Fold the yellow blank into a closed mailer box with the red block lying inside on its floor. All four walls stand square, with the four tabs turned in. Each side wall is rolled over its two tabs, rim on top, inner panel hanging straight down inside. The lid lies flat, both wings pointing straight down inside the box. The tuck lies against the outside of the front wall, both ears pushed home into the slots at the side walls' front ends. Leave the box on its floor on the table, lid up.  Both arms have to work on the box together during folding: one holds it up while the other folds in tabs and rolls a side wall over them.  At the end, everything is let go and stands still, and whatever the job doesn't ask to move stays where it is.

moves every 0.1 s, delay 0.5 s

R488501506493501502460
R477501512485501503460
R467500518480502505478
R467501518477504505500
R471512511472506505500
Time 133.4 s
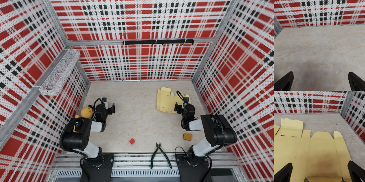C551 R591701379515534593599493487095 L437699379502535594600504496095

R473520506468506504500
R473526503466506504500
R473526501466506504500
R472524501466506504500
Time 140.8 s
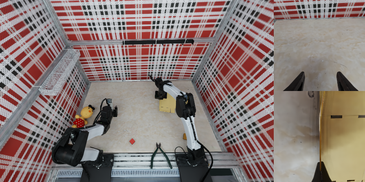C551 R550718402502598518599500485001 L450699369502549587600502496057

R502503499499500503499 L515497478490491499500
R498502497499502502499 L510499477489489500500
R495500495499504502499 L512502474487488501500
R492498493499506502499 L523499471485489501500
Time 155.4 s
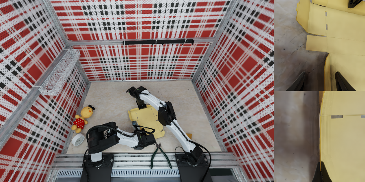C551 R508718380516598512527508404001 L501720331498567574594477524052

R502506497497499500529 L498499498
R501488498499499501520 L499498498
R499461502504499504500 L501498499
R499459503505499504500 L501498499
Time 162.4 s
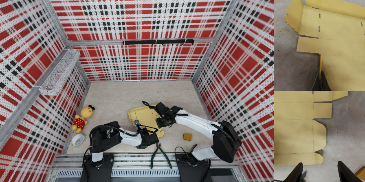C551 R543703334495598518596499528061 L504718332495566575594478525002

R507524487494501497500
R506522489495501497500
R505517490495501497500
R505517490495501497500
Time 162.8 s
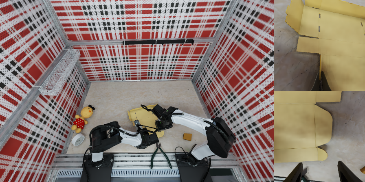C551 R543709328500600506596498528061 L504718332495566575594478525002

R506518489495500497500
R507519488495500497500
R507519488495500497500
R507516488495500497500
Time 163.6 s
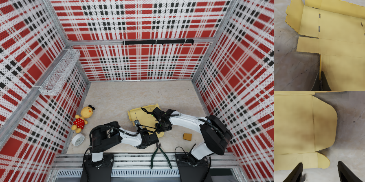C551 R543715327500600506596498527061 L504718332495566575594478525002

R508511487494500496500
R507509489495500497500
R505505492497500498500
R503502495
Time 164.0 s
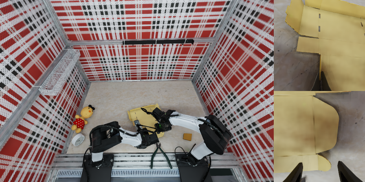C551 R543716328499600506596499527061 L504718332495566575594478525002

R502501497
R501500498
hold
hold
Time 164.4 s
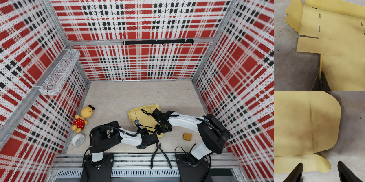C551 R545718325502600502596498527061 L504718332495566575594478525002

hold
hold
R499500500500500498460
R497500500501500496460
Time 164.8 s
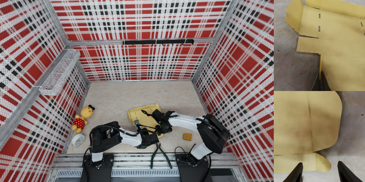C551 R545719325502600502596497527061 L504718332495566575594478525002

R496500500501500495460
R494498503503501495478
R493496506504501496492
R495497506504502495500 L498501499
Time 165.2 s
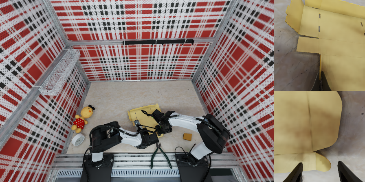C551 R545719324503600501596497527042 L504718332495566575594478525002

R496497506503502496500
R497497506503502498500
R498497506503502499499
R498497507503502500499
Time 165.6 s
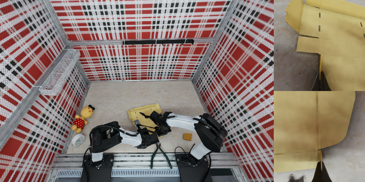C551 R544720322508600501596492529001 L504718332496566575594477525002

R498497507503502500499
R498497507503502500499
R498497507503502500499
R498497507503502500499
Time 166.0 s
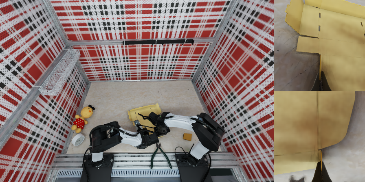C551 R543720322511599502595489529001 L504718332496566575594478525002

R498498506503502500499
R498499506503501500499
R497499506
R497499505
R497499505
R498500504
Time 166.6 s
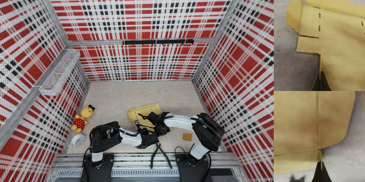C551 R543719322512599502595488529001 L504718332496566575594478525002

R499500503
R499500503
R499500503
R499500503
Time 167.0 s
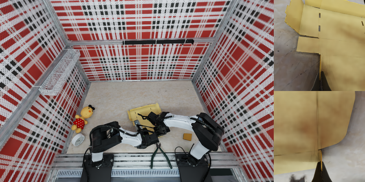C551 R543719323512599502595487528001 L504718332495565576594478525002

R499500503
R499500503
R499500503
R499500503
R499500502
R499500502
R499500502
R499500502
R499500502
R499500502500501501529
R499500502500501501529
R500500497498499501519
R505501486493497498500 L498498503
R507502483492496497500 L498498503
R507502483492496497500 L498498503
R506488485492497500500 L498498503
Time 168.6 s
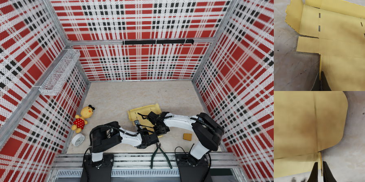C551 R541719327510599509596488524029 L504719331496567574594478525002

R505474488493497502500 L498498503
R503461493495498505500 L498498503
R500454498497499507500 L498498503
R501468497498499505500 L499498502
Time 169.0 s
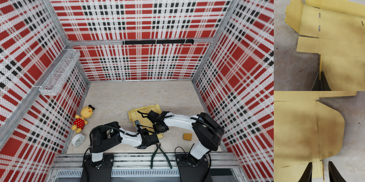C551 R541719327510599508596488524029 L504719331496567574594478525002

R503484494497499501500 L499498501
R505497505497499506524 L499498501
R505500520498499513524 L499499502
R503503531500499519513
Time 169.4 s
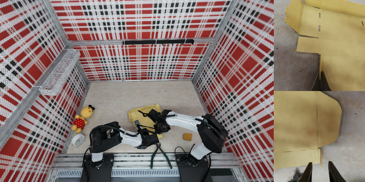C551 R542709325506600504596493526029 L504719331496567574594478524002

R497506534502497523500
R491509533503495524500
R487511533503495525500
R486510524503494519500
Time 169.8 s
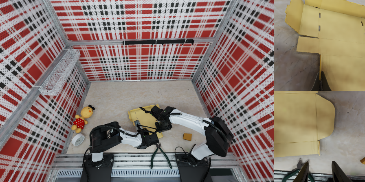C551 R544706327501600501597499524053 L504718332496566575594478524002

R487516512502494513500
R488518505502495508500
R491520502501496505500
R493519502501497504500
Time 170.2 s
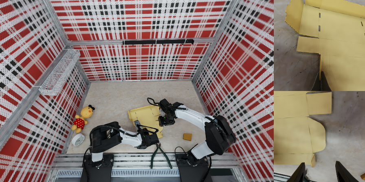C551 R546708338482598503596517521053 L504718332496566575595478524002

R494516503501498503500
R495511502502498503500
R495510502501498503500
R496511501501498503500
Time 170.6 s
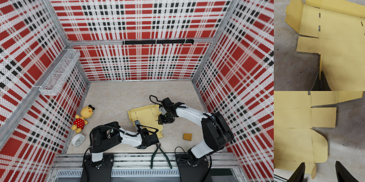C551 R545713340474597502594525524053 L504718332496566575595478524002

R496512500
R496514499
R496510500
R496507500
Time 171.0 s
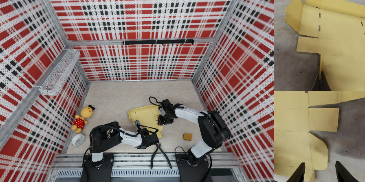C551 R544717341473596503594525524053 L504718332496566575595478524002

R496504500
R496504499
R496504499
R497504498
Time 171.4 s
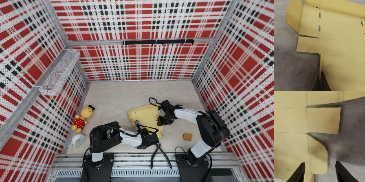C551 R544719341473596503593526525053 L504718332496566575595478524002

R498503498
R498502499
hold
hold
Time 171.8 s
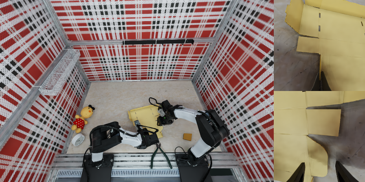C551 R544720341472596503593526525053 L504718332496566575595478524002

hold
hold
hold
R498500499499501503500
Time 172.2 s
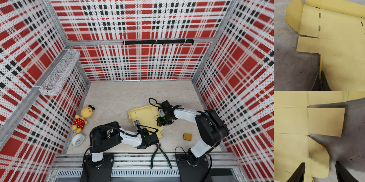C551 R543720341471596503593527526053 L504718332496566575595478524002

R495501498498501507500
R491500497498500507500
R490500497498500505500
R491498499500500502488
R494497499500501500488
R494495499502501494479
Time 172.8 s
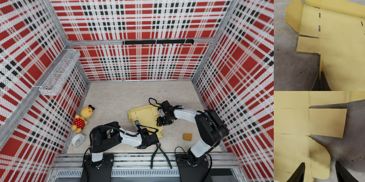C551 R542721341468595502592531526053 L504718332496566575595478524002

R494493500503502489486
R493492500505501483476 L503499500
R492491500506501481483 L505498500
R492493499506502479479 L505498500
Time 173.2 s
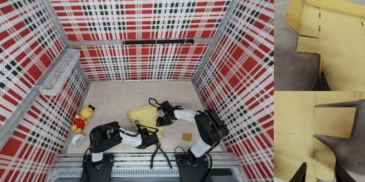C551 R541721340466594501591533527042 L504718332496566575595479524002

R500495502507504475488 L504498500
R503495503507506473500 L503498501
R502494501508503473500 L503498500
R503494500506503479500 L503498500
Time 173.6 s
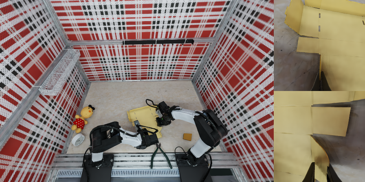C551 R538719340478597505593519530012 L503719331494566575595481524002

R504494500504503487500 L503498500
R505494500502502493499 L503498500
R504494499501502496499 L503498500
R503495499501502497499 L502498499
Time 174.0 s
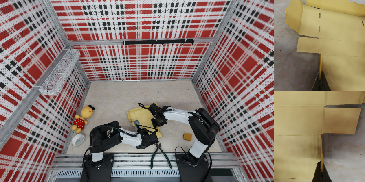C551 R536719340502599512596494529001 L503719332494566575595480525001

R503495499501502497499 L502499499
R502496499
R501497500
hold
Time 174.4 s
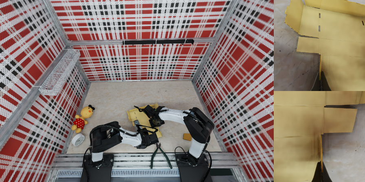C551 R536719340511598514595485528001 L503719332495566575595479525002

hold
hold
hold
hold
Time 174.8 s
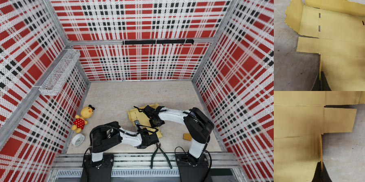C551 R537718339514598515595483527001 L504718332495566575595478525002

R500500501500500501529
R499500501500500501529
R499500501500499501520
hold
hold
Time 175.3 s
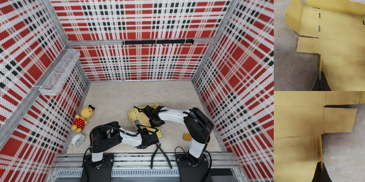C551 R537718339514598515595482527001 L504718332496566575595478525002

hold
R499487502500499503500
R499474503499499506500
R499461504498499509500
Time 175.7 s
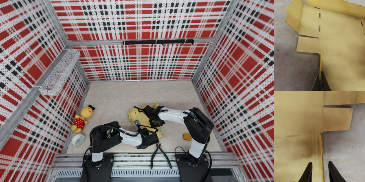C551 R536718339514598514595483526029 L504718332496566575594478525002

R500453504498499510500
R502466501498498507500
R503483496497498503500
R499496507494498506470
R494499523492498512470
R493499524494498511489
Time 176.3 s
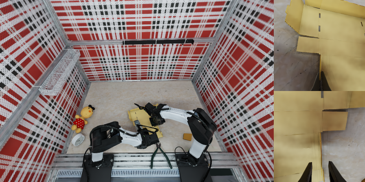C551 R535709341506599514596491525029 L504718332496566575594478525002

R489504527493497513500
R484506528492495516500
R479509536491495520500
R480512540491496521500
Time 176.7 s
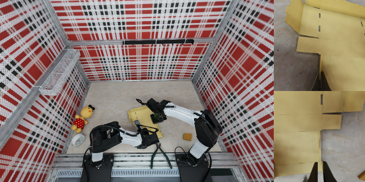C551 R535704344499599511597499525000 L504718332496566575594478525002

R483509525493495516500
R480509523493495517500
R479509526493495519500
R482507521494496516500
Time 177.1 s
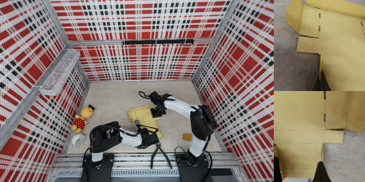C551 R533706355486599503596513524000 L504718332496566575594478525002

R485511523493497517500
R484510522492496517500
R483507521494496516500
R489514511495497511500
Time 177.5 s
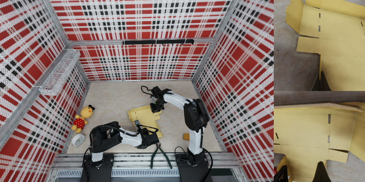C551 R528709365470595496592530525000 L504718332496566575594478525002

R493518499496497506500
R494514498498498504500
R495517499499498503500
R495519499499498503500
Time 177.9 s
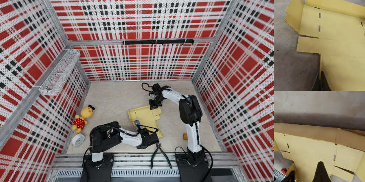C551 R524712375457590491587544523000 L504718332496566575594478525002

R496521498498498503500
R497521497497498502500
R498519496498498502500
R497517496498498502500
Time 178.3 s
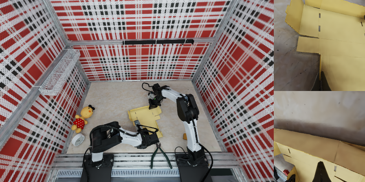C551 R523715376454588489585547523000 L504718332496566575594478525002

R498515496
R498516495
R498517495
R498516494
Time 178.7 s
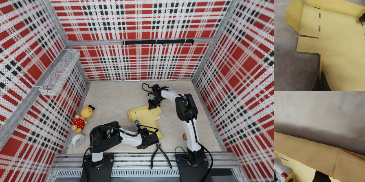C551 R523719376454588488585548523000 L504718332496566575594478525002

R499514495
R499512494
R499511494
R499510494
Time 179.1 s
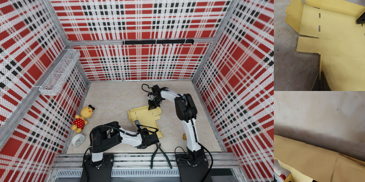C551 R523721376453588489585548523000 L504718332496566575594478525002

R499510494
R499510494
R499510494
R500510494
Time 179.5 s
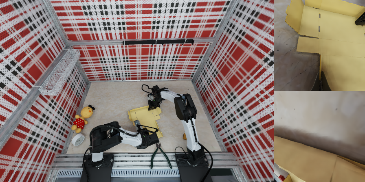C551 R522722376453588489585548523000 L504718332496566575594478525002

R501510495
R502509496
R502509496
R502510496498500497500
R502510496498500497500 L499497501495501506499
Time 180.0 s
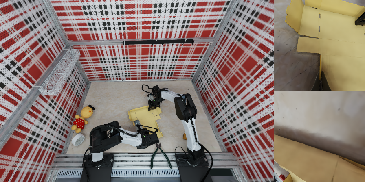C551 R522722376451586488583551524000 L504718332496566575594478525002

R502510496 L499494501490501512499
R503510496499500497500 L500492502487502514499
R503511497499500497500 L501494502486502513499
R503511496499500497500 L500495502486503512499
R504511496499500496500 L501494502487503511499
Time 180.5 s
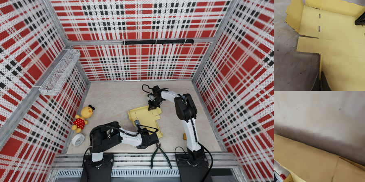C551 R522722376450586488582552524000 L504718332495566575595479525002

R504511496499500496500 L502493501487503511499
R504511496499500495500 L502493501487503510499
R504511496499500495500 L502492501487503510499
R504511496499500495500 L503492500487503510499
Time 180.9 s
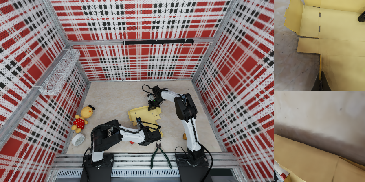C551 R522722376449585488582553523000 L504716333488573567596493526002

R504511496499500495500 L502488503484504508499
R504511496499500495500 L501485505481504507499
R504511496499500495500 L499482509478504503499
R504511496499500495500 L499480512478504501499
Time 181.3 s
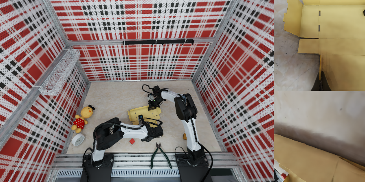C551 R522722376448585488582553523000 L504714333481579558597506524002

R504511496499500495500 L497481516478504499499
R504511496499500495500 L497480519479503497499
R504511496499500495500 L496483520481502494499
R504511495499500495500 L496486520484501493499
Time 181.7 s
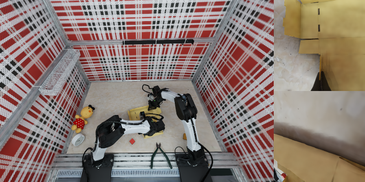C551 R522722376448585488581553523000 L505711335476586545597516521002

R504511495499500495500 L498491514488501494499
R505511495499500494500 L499493511490500494499
R505511495498500494500 L500495510492499494499
R505511495498500494500 L500494511492499494499
